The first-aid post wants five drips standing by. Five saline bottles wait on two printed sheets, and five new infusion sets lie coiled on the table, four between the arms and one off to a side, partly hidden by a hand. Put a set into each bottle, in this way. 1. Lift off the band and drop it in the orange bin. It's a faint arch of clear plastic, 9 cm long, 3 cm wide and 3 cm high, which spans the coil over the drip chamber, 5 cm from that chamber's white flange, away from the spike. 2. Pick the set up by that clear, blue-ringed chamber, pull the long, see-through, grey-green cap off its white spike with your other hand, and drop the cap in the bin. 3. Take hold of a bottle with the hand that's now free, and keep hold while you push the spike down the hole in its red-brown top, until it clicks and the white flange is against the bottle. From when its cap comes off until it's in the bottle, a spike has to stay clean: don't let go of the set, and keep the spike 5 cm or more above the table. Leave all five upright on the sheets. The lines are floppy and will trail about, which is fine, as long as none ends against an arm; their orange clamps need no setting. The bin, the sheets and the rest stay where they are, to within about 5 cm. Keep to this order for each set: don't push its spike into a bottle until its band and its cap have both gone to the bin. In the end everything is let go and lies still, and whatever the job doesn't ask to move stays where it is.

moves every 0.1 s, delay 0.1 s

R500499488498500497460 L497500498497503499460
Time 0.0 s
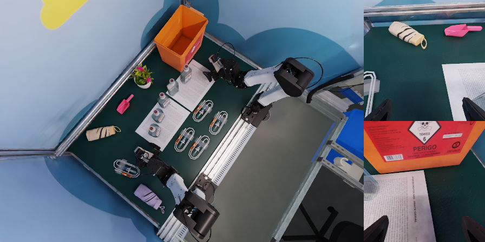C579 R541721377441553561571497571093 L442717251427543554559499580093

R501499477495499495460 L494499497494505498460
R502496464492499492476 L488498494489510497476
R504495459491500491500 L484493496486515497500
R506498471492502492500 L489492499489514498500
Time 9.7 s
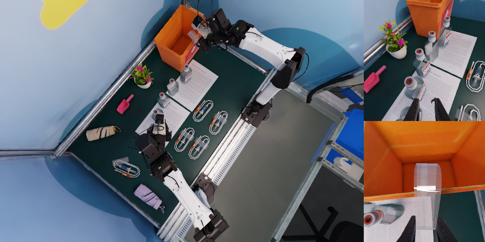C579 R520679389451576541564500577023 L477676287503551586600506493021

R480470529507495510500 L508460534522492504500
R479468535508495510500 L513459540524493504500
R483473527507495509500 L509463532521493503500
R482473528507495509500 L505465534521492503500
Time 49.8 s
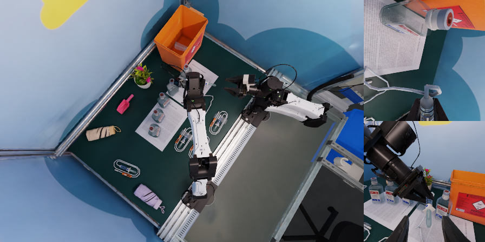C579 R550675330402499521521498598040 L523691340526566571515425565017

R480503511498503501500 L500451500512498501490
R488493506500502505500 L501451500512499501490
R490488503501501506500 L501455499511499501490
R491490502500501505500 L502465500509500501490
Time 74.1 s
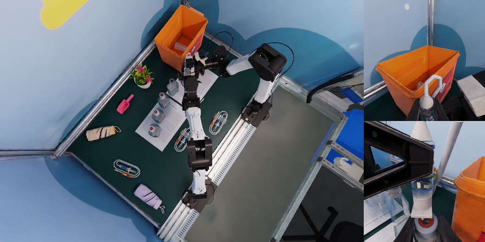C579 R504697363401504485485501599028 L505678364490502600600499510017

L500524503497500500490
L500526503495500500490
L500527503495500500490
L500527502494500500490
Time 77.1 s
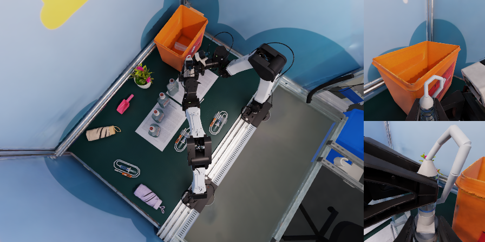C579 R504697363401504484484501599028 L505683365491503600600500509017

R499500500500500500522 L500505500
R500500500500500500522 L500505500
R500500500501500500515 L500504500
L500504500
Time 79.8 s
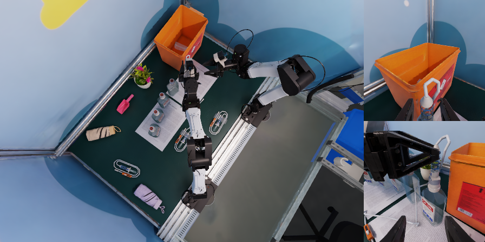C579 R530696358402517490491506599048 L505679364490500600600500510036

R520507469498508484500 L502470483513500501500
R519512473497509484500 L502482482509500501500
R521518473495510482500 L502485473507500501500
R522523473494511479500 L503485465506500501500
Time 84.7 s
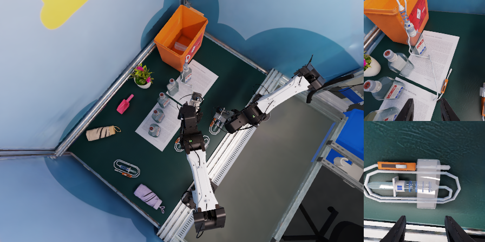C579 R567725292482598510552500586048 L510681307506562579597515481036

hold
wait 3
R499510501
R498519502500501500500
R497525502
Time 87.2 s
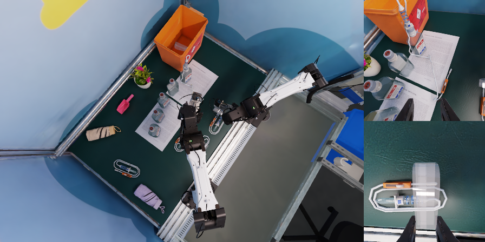C579 R561718301478597513557502582023 L510681307506562578597515481036

R491477524504495503500
R488476526504495504500
R483471533504497506500
R486476522503496506500
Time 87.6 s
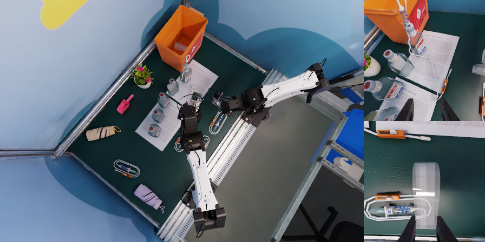C579 R558713311477596517558500581023 L510681307506562578597515481036

R486476522504495505500
R484476525504495506500
R480471532504496507500
R483476522503495506500
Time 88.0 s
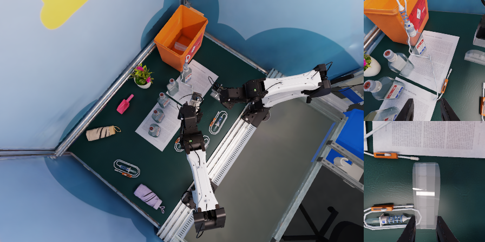C579 R555708321474594521559498581023 L510681307506562578597515481036

R481476520503494507500
R479476523503495507500
R476472531503496509500
R478476520502495508500
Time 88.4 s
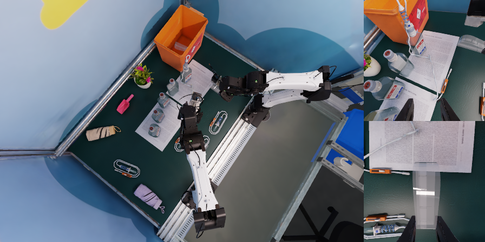C579 R552703330471592525559497581023 L510681307506562578597515481036

R477476520502494509500 L505504499497500501492
R475476522502494509500 L510508498495501501492
R472472531503496510500 L514512497493501502500
R475476521502496509500 L512511497494501502500
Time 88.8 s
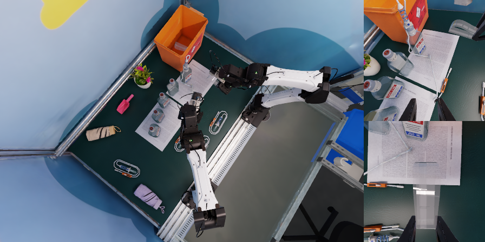C579 R549698339467590528559496581023 L511682307506563577597515480029

R474475521502495509500 L518515495490502503500
R474474524503495510500 L522519494487502504500
R471471532504496511500 L529524493484503505500
R475475522503495510500 L521521492487502504500
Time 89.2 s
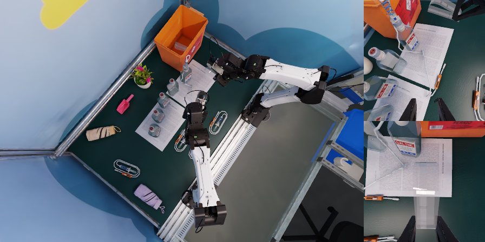C579 R544694349464588531560497580023 L517685306507570571596515475029

R474475523503495510500 L519524490486501504500
R473474526503495510500 L520524489485500504500
R470470534504496511500 L527526490483501505500
R474474524504496510500 L522521491487501504500
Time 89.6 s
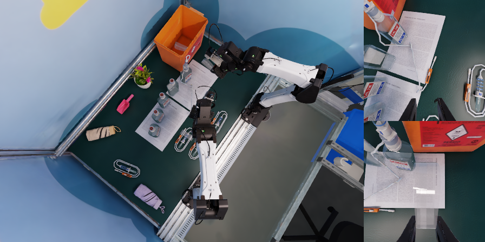C579 R540690358460586533560497580023 L525691305507579561594515470029

R474474524504495511500 L519522489486501504500
R473474526504495511500 L519523487485501505500
R470470536505496512500 L525525489483501505500
R473474526505496511500 L521521488486501504500
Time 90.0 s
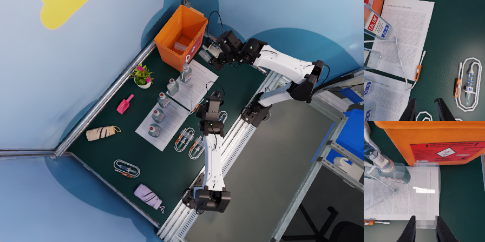C579 R536686367456583536560497580023 L533697304506586551593514465029

R473474525505495511500 L519523486485501505500
R473473527505495511500 L519523485484501505500
R469470537505496512500 L524525487482501506500
R474474527505497511500 L519522487485501505500
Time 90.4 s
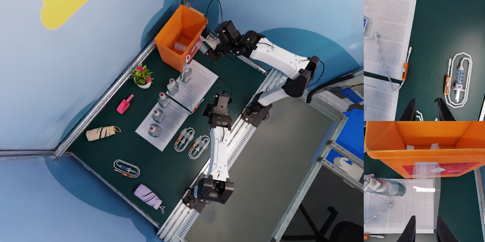C579 R531682377453579539560497580023 L541703303506592539591511460029

R474475526505496511500 L518523484484501506500
R473474528505496511500 L518523483483501506500
R470469538506496512500 L523525485482502507500
R474474529505496510500 L518522484485502506500
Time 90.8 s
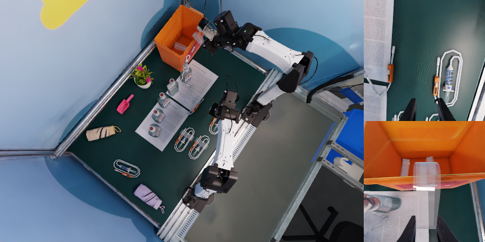C579 R526679387449575541561498579023 L549708303504596527589509456029

R475475526505496510500 L516524480483502506500
R474474527506496511500 L514524481482501506500
R471471536507496512500 L518527484481502507500
R476476528506496510500 L513524482484502506500
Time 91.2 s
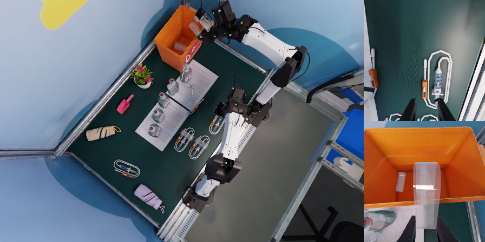C579 R522675397446571544562498579023 L556715302501599515587506452029

R475476528505496510500 L507528478482503507500
R474474529506496510500 L500530479481503507500
R472471534506496511500 L499533485481503507500
R478477527505496509500 L497530483482502506500
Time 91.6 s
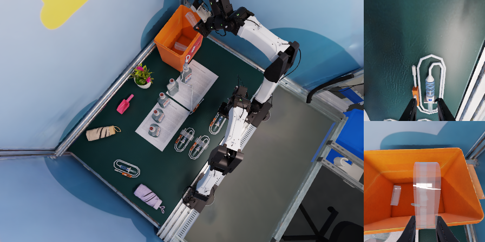C579 R516671407442567547562499578023 L561723302497600503586504449029

R480480522504496508500 L496520480486502505500
R481481517504496508500 L496507480490502503500
R481480516504496508500 L498500484493502502500
R483484513503496507500 L498500485494502502500
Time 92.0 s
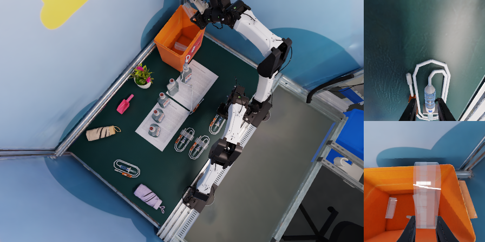C579 R513668415439562549562499578023 L560729300494600494586502448029

R485485512503496506500 L499500486494502501500
R486486509503496506500 L499500487494502501500
R488487507502496505500 L499500488495501501500
R489488506502496505500 L500500491497501501500
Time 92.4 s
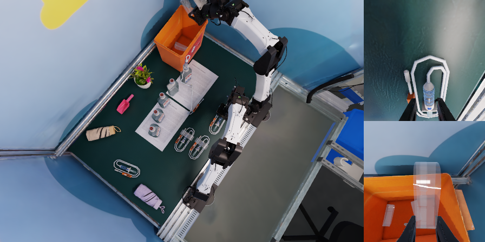C579 R510667420438560551562499578023 L560729299494599491585501447029

R488488507502496505500 L500500494
R489489506502496505500 L500501496
R489490504501496504500 L499500498
R491491501501496504500
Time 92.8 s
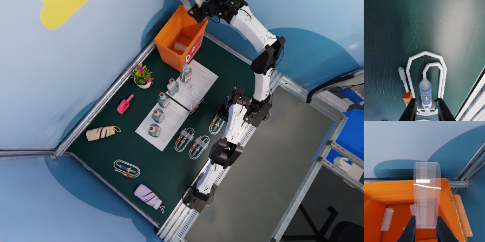C579 R509665422437558551562499578023 L560729297493599489585500447029

R492491499501496503500 L500498501
R493492498501496503500 L500498501
R493492498501496503500 L500498501
R492491499501496504500 L500498501
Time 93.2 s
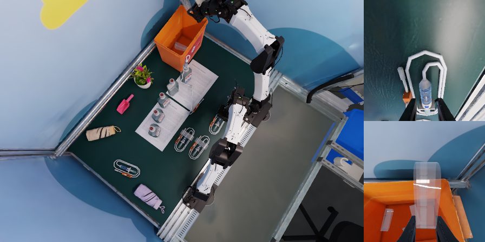C579 R509665423436558551562499579023 L560730297493599489585500447029

R493493499501497503500 L500498501
R495496499501498502500 L500498501
R497498500 L500498501
R498499500 L500498501
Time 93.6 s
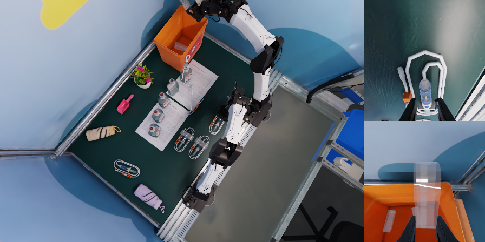C579 R508664422434557549560500580023 L560730297493599489585500447029

R498499501 L500498501
R499499501 L500498501
L500498501
hold
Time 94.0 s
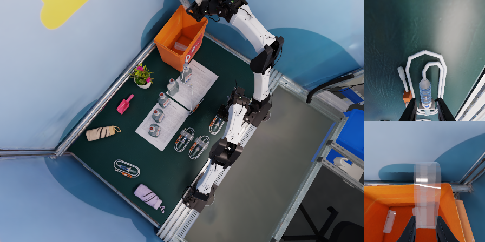C579 R507663422433556549560500580023 L560729297493599489585500447029

hold
hold
hold
hold
R500502500500500500519 L498507500500498500500
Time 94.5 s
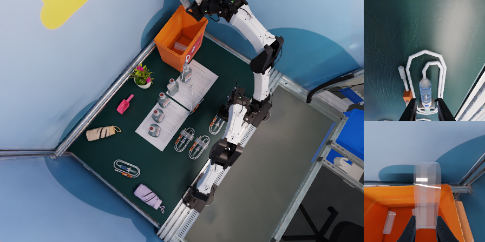C579 R507663423433555550560500580023 L560729297493599489585500447029

R500502500500500500518 L497513500500497500500
R500501500500500500510 L498517501500496500500
L500518504501495500500
R500497499 L501517505502496499500
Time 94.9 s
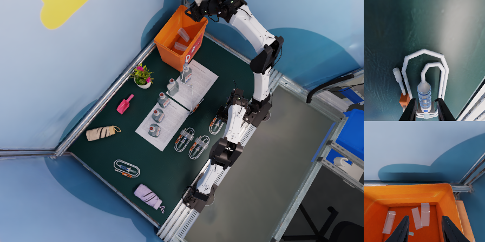C579 R507664423433556549560500580040 L559732295492599488585500448029

R500497499 L501518504501497499500
R500498499 L501515503
R501498500 L501509505
R501498499 L501508504
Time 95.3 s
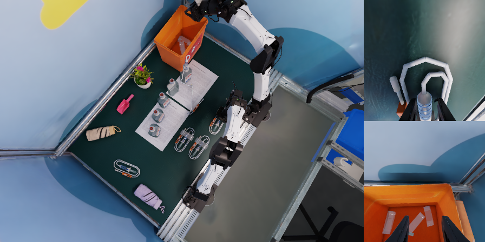C579 R507664423433556549560500580040 L559735296493599489586500449029

R501498499 L500507502
R501498499 L500507502
R501497499 L499507501499498500494
R501496499 L499507501499498500494
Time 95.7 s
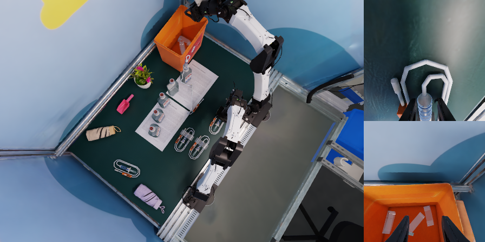C579 R507664423433556549560500580040 L560735296493599489586500449027

R501496499 L499507501
R501496499 L499507501
R501496499 L499507500
R501496499 L499506500
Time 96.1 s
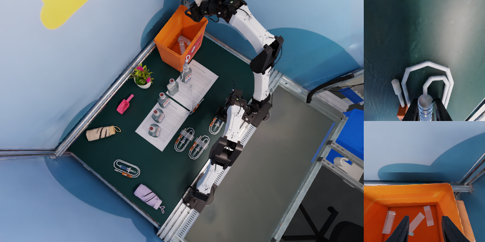C579 R507664423433556549560500580040 L560736297494599489587500451023

R500496499 L500503500500500500477
R500497499 L500503500500500500477
R501497499 L500503500500501500483
R501497500 L500503500500501500483
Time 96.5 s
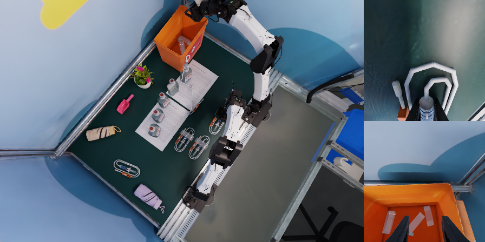C579 R507664423433556549560500580040 L559736297494599489587500451017

R501497500 L500503500500501500483
R500498500 L501494500502498498490
L501486500503495496490
L501471500506491492490
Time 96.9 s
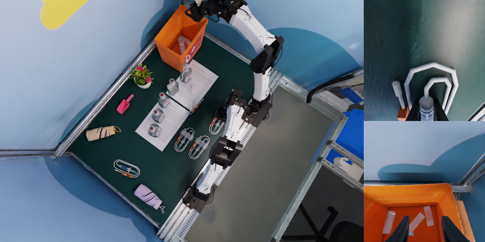C579 R507664423433556549560500580040 L559736297494599489587500451017

L501457500510487488490
L502456501510488488490
L500446506512486487490
L499443511514484485490
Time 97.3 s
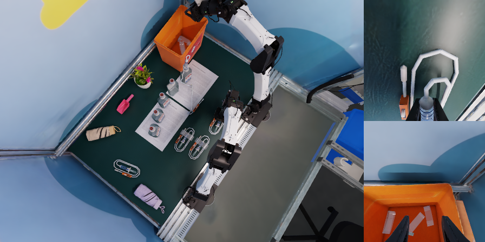C579 R507664423433556549560500580040 L558732296502600493592495461017

L492446511512481484490
L488448512511479484490
R503500489500499501500 L485452514510478484490
R507501479501498503500 L484456513509478484490
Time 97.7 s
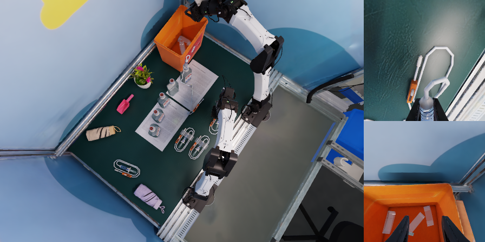C579 R507664422433556549560500580040 L554721299516599503597485479017

R511503467502497505500 L486460511508480485490
R511500462504496507500 L489461511509482486490
R506497460505495509500 L491462511509485487490
R503498460505494510500 L492462510509485488490
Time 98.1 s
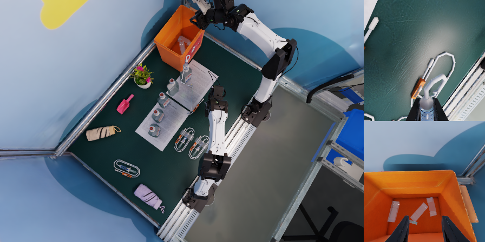C579 R514666412432555549558501581040 L548716302526596511597474499017

R503501461505494510500 L491462511509485488490
R505504462504495510500 L490462510509485489490
R505504461503495510500 L489461511509486489490
R505503460503495510500 L489460511509486489490
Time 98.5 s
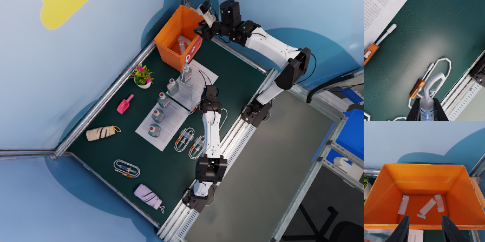C579 R518667398426547547554500584040 L543712305532593518593465513017

R505502460503495510500 L489460511509486488490
R506504459503495510500 L489460511510485488490
R506505460502495509500 L489460510510485489490
R507506460502495509500 L489460510510485489490
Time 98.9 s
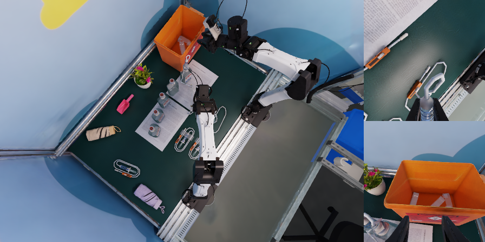C579 R522668384420539545549501587040 L538708308537589526586456527017

R507507460501495508500 L489459512510486489490
R508508459501496508500 L488459512510486489490
R509509460501496508500 L488459511510486489490
R510510461501497507500 L489458511511485489490
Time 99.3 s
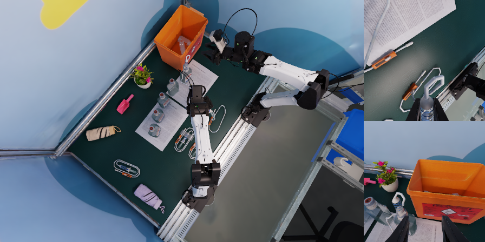C579 R526669369414531541543501590040 L533704312540585535576448539017

R510510463501498507500 L489457510511485490490
R510511463501498507500 L489456511511485490490
R511511464501498506500 L488456512511486490490
R512512465500499506500 L487457512511486490490
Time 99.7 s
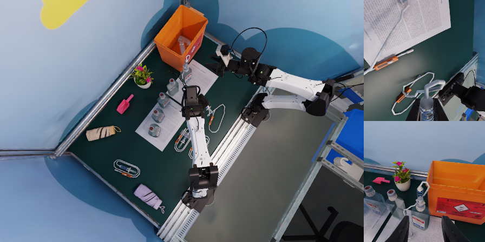C579 R530670355409522536537501593040 L528700314541580544564440549017

R512512465500499506500 L487458511511486490490
R512514465500499505500 L487457510511485490490
R512515466500500505500 L487455511512485490490
R512515467500500504500 L487454511512485490490
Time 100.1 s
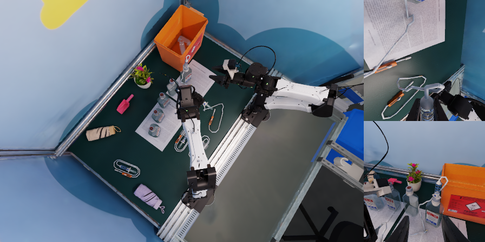C579 R534671340406514531531500595040 L523696317541575552550434556017

R513515468500501504500 L487454511512485491490
R513516469500502504500 L486454511512485491490
R513516470500503504500 L486454511512486491490
R506517471501503504500 L483452512512484490490
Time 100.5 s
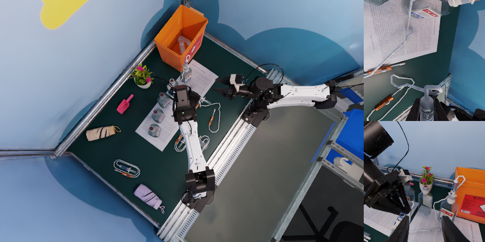C579 R539672325403505523523500597040 L518692321538570560534429561017

R499517473501504504500 L482450512513482489490
R496514485501506503500 L486452510512485491490
R487508500500507502500 L493456506512491495490
R481503512500508502500 L497461503511495499490
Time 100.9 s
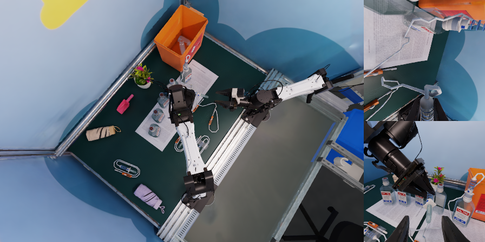C579 R539676313402501519519499598040 L513688324535565568516425564017

R478502514500506501500 L499464501510498501490
R479500509500503501500 L499465500510499502490
R486494504 L500466499510499502490
R487491501499499504500 L500466499510499502490
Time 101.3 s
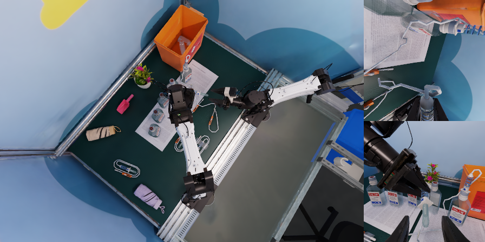C579 R533680317404504526526498597040 L512687325534563570513424563017

R488491501499499503500 L500469499509499502490
R487495502 L499478501506500502490
R486499501 L499491501503500501490
R487501501 L499501502
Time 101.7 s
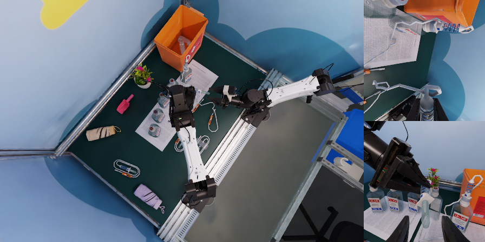C579 R530677318403501526526500597040 L513678324533558575514419557017

R487500502 L499502502
R489498502 L499503501
R492498501 L499503501
R495500500 L499503501
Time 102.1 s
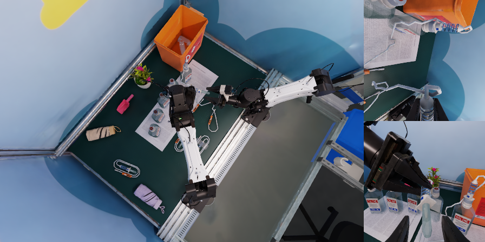C579 R528677318403501525525499597040 L512678324533557575514418556017

R496501500 L499503501
R496502500 L499503501
R496502501 L500503501
R496502501 L500503501
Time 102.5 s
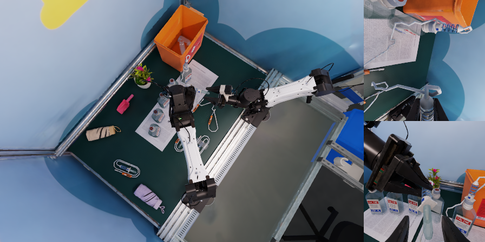C579 R527677318403501525525500597040 L512678324533557575514418556017

R498500501 L500503501
L500503501
L500503501
L500502501
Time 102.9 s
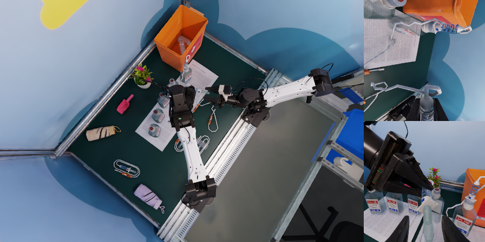C579 R527677318403501525525499597040 L512678324533557575514418556017

hold
hold
hold
hold
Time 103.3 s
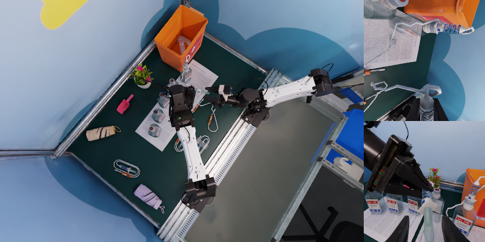C579 R527677318403501525525499597040 L512679324533558575513419557017

hold
hold
hold
hold
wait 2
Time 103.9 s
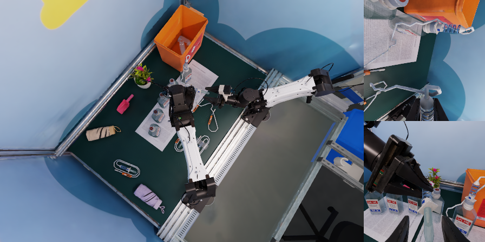C579 R527677318403501525525499597040 L512679324533558575514419557017

hold
hold
hold
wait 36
R500501501500501500486
